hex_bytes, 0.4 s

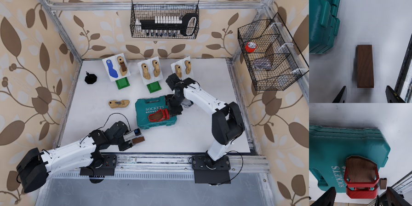R 64 827 388, -30 95 -6, 22 1 -97, 74. L -150 901 235, 47 87 17, 33 0 -94, 54. Camera 947, -2 88 47, 100 2 0

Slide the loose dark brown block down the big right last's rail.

80080080080080080037980C7F28938018068016F8
